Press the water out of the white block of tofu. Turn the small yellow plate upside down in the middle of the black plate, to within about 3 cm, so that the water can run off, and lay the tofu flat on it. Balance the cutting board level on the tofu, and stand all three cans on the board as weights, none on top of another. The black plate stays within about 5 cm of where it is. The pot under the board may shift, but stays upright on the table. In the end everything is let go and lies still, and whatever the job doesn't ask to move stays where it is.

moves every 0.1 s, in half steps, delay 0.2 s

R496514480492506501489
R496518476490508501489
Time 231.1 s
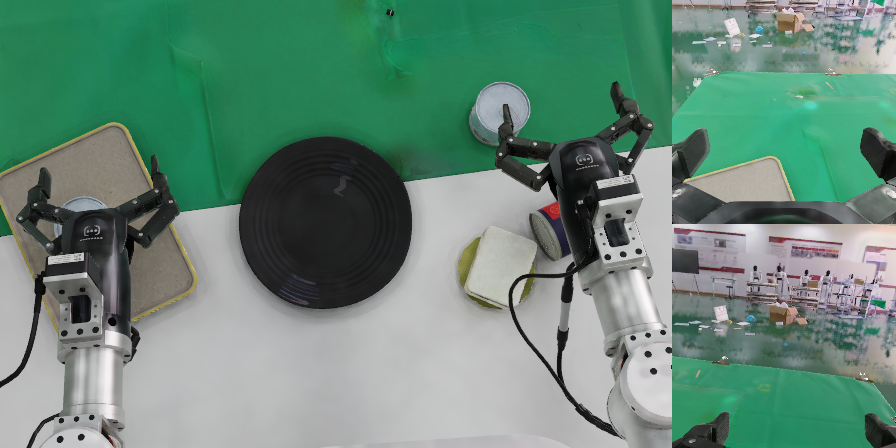C579 R563741341484528595598493519119e590695192 L433744321489530595401501488119e449696171

R479536456484504499491
R485530459484508503500
R484534453482510503500
R484538447478514504500
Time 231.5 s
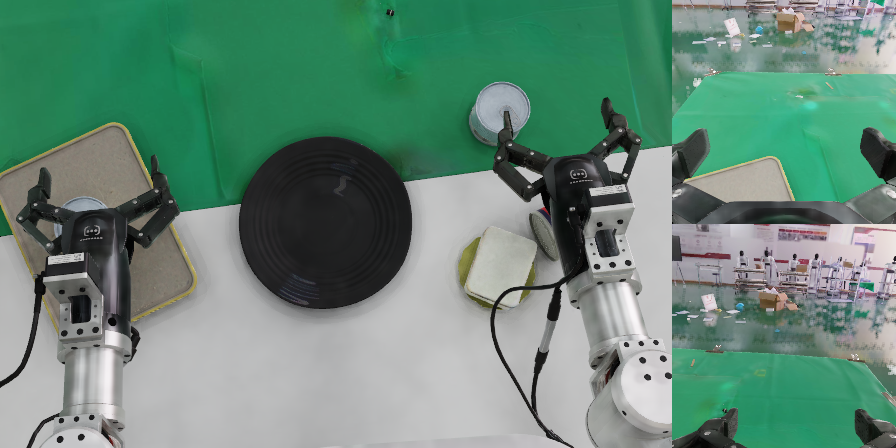C579 R562746334491537592599496512108e599692194 L433744321489530595401501488119e449696171

R486530455482512505500
R485526457484512503500
R488536449480516504500
R483530459483512507500
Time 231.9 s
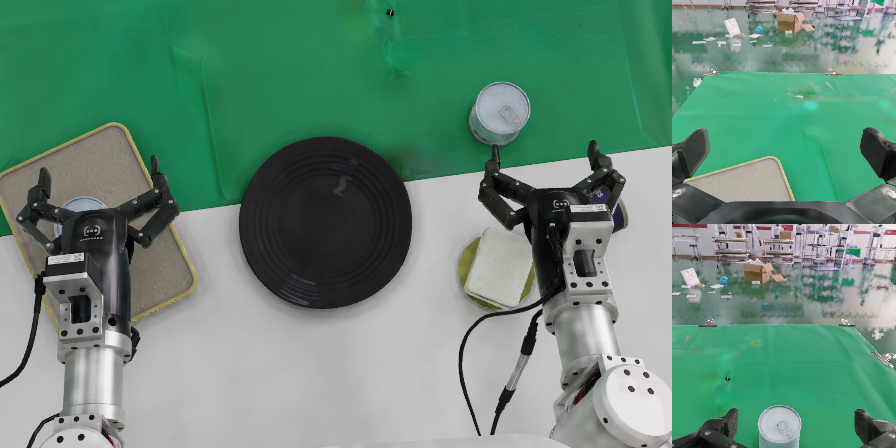C579 R561754324499550586600499502108e599691194 L433744321489530595401501488119e449696171

R487528459482512505500
R490536449478516504500
R485526461484512505500
R487528461484512505500
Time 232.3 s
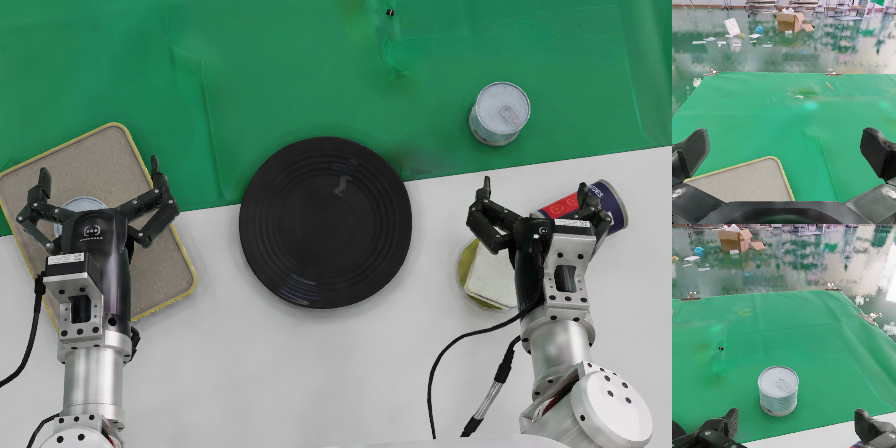C579 R559762313506563577600501491108e594694193 L433744321489530595401501488119e449696171

R490536451478516504500
R487528459482512505500
R487526463484512505500
R490532455482514505500
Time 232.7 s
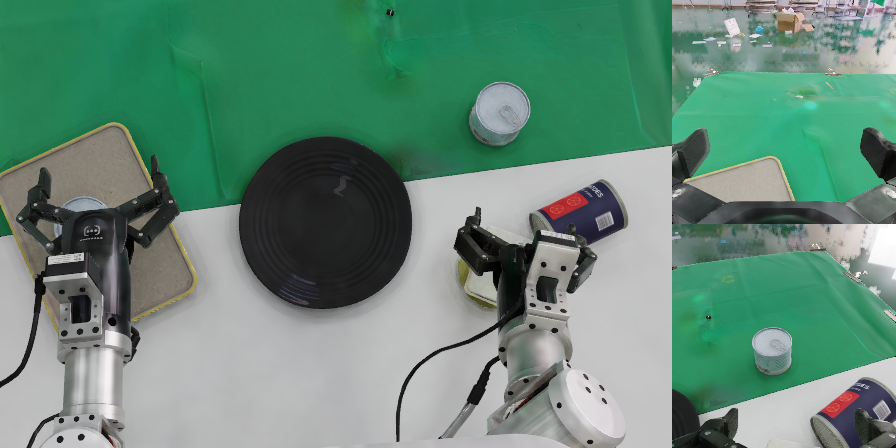C579 R557768304511573567598502481108e587697193 L433744321489530595401501488119e449696171

R489530459484512503500
R496516480490508501500
R495514484492506501500
R498516480492506501500
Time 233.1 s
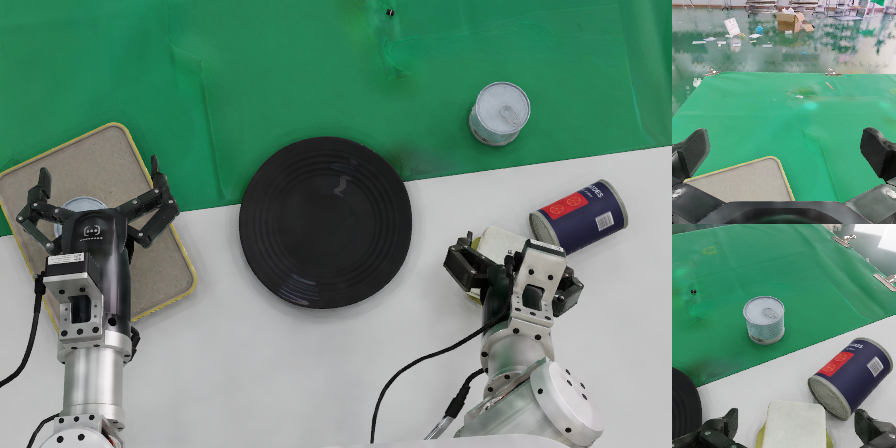C579 R556774296515581557596502473108e582698194 L433744321489530595401501488119e449696171

R496518478492506501500
R497514484492506501500
R497510486494504502500
R499508490496504502500
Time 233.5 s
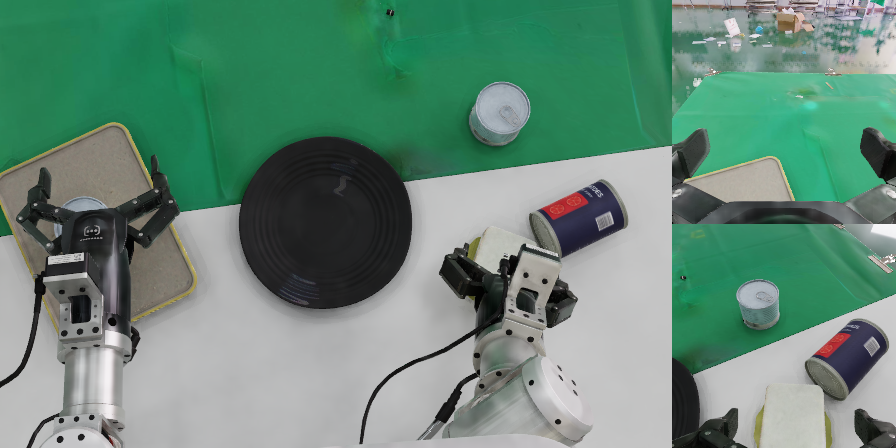C579 R555777292516584552595501469108e579699194 L433744321489530595401501488119e449696171

R497510488494504502500e503502512
R497510486494504502500e503502512
R499506492496502500500
R500506494
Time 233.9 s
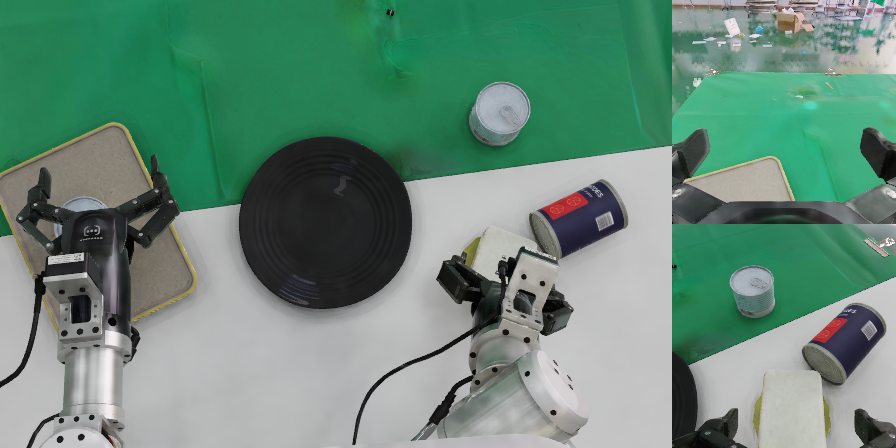C579 R555779290517586548594501466108e578700195 L433744321489530595401501488119e449696171

R496504498
hold
hold
hold
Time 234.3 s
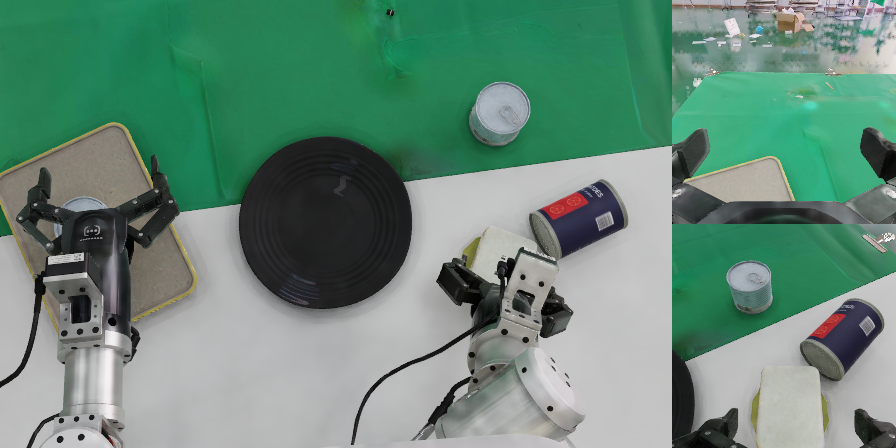C579 R555780289517587547594500466108e578700197 L433744321489530595401501488119e449696171

hold
R501524512
R502550522
R509552519500502500482
R509546515500502500482
R507536511500500500486
R506528506
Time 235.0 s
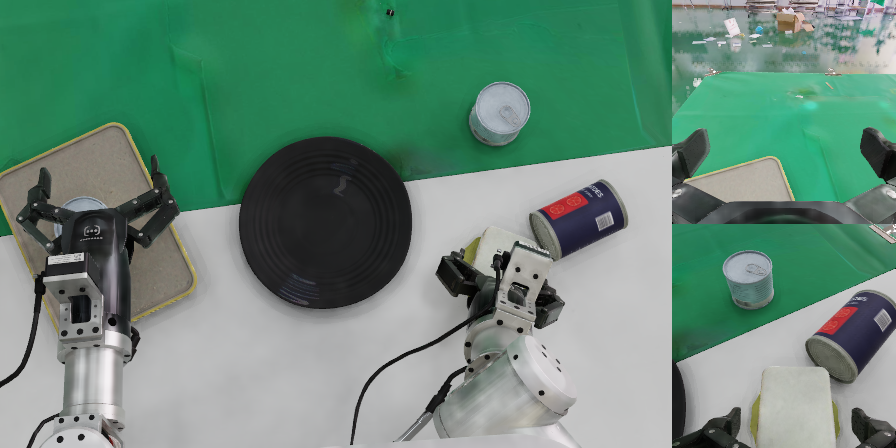C579 R555789293517586547594501465094e577700199 L433744321489530595401501488119e449696171

R504514502498502498468
R504504502498502498469
R500500504500500500478e508500507
R502500500500500500485
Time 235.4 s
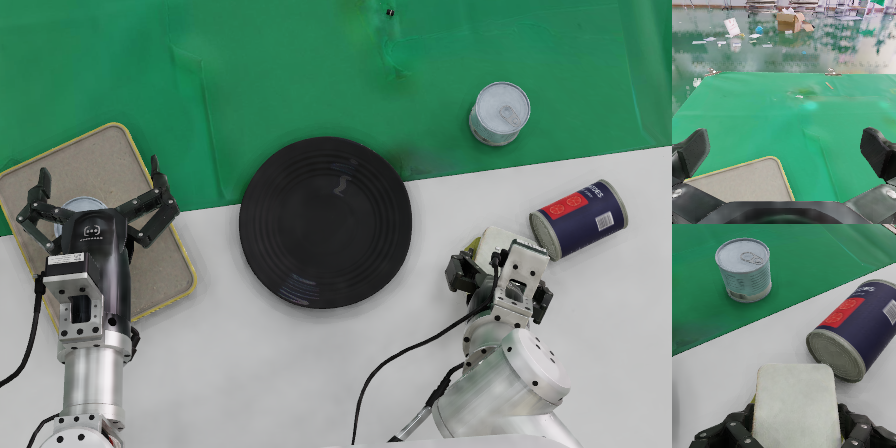C579 R556793294518587547594500465075e577701200 L433744321489530595401501488119e449696171

R502500500500500500485
R502500500500500500485
R502480500
R502462500
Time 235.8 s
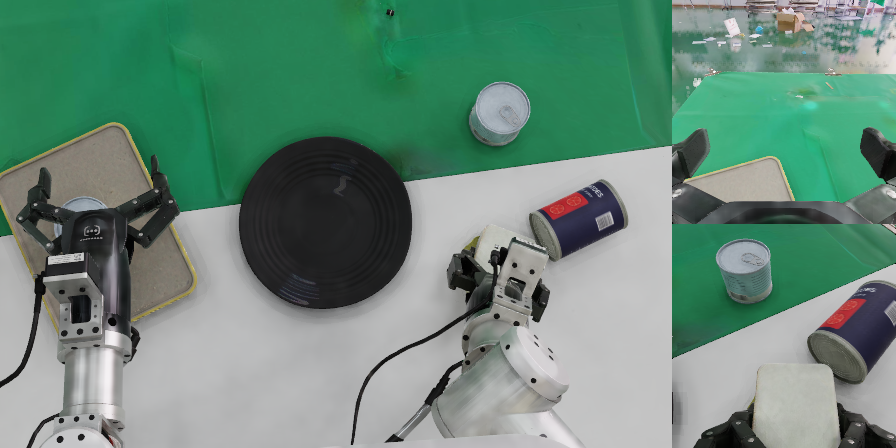C579 R556793294518587547594500465075e577701201 L433744321489530595401501488119e449696171

R500434504
R500418502
R498446506
R498482506
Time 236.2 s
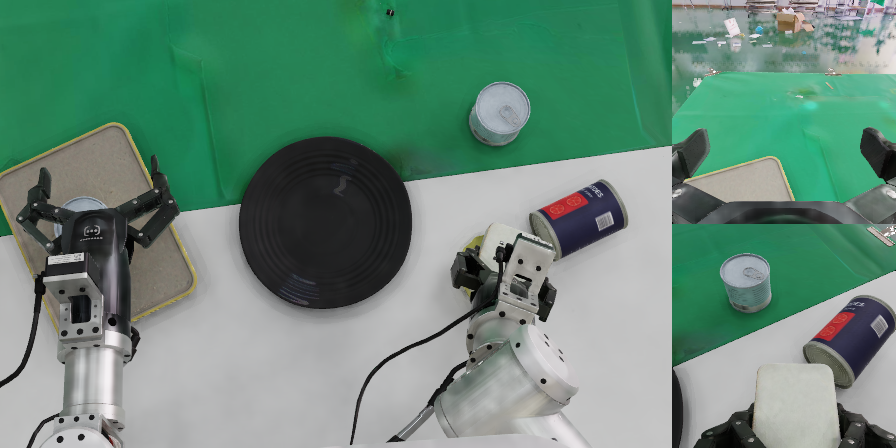C579 R556781293518587546594499465075e578700201 L433744321489530595401501488119e449696171

hold
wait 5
R497456508
R497412514
R482406553504496502490
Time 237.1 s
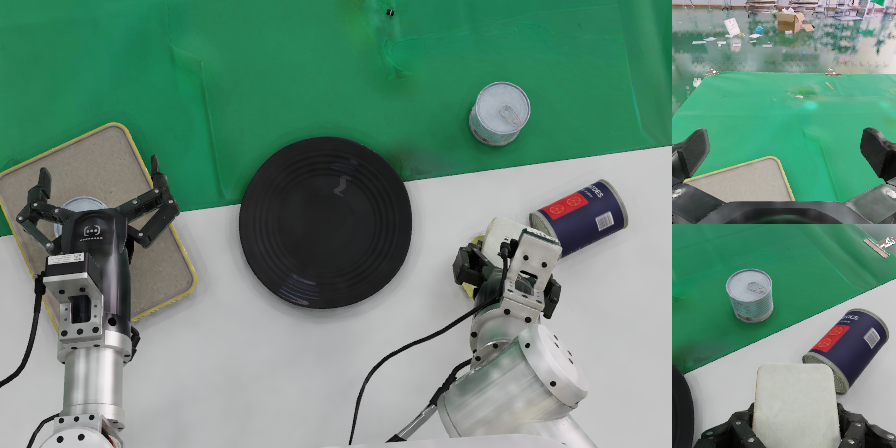C579 R556777293518587545594499465075e577701203 L433744321489530595401501488119e449696171

R472422578504492502490e453508564
R476470580504494500490e452506552
R479516569502496502490
R486536551
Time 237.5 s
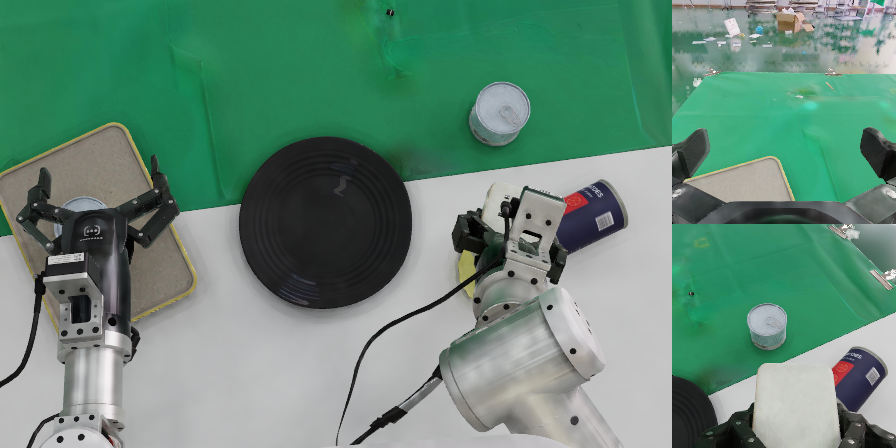C579 R552762306515586549595501469075e572702212 L433744321489530595401501488119e449696171

R490544545500496500490
R487558537
R494566528498498500490e485500511
R492566527e485500513
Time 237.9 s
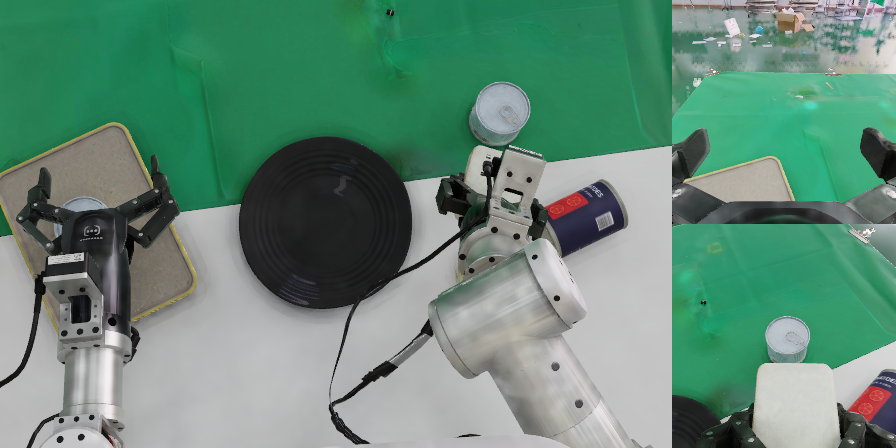C579 R549772315513586548596501472075e569701218 L433744321489530595401501488119e449696171

R494562524500498500490
R494554520
R495542518498498498490
R495534512
